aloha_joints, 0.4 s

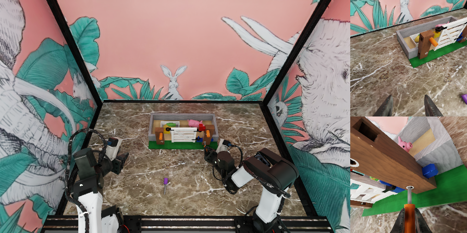R joints 33 107 22 65 10 52, 358 -114 46, 87 35 -35, 0 -71 -71, 14. L joints 18 40 33 -32 40 27, 252 290 193, 80 -37 -48, -42 -91 0, 43. Camera -106 61 884, 64 0 -77, 1 -100 1
[0.320, 0.705, 0.584, -0.555, 0.695, 0.475, 0.47, 0.571, 1.865, 0.388, 1.127, 0.172, 0.911, 0.15]

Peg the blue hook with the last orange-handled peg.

[0.320, 0.705, 0.584, -0.555, 0.695, 0.475, 0.48, 0.564, 1.898, 0.412, 1.143, 0.176, 0.907, 0.00]
